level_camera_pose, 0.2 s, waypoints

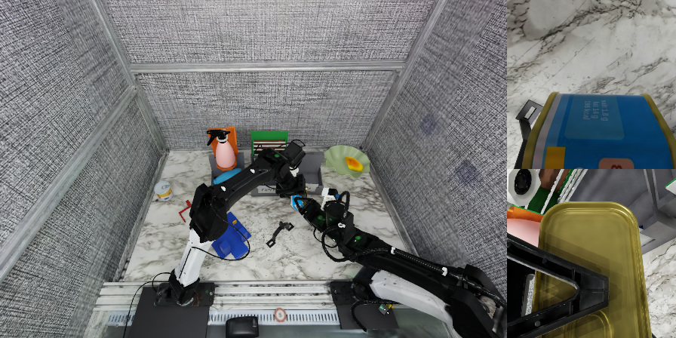R 164 679 421, -51 30 80, 50 87 0, 53. L 161 673 452, 50 87 -1, 86 -49 -16, 48. Camera 856, -1 75 66, 100 2 0
R541670355449530580550587500053 L540668363550587499586451484048

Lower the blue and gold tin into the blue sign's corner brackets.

R541670356449530581550587499078 L540668363550587499586451484004
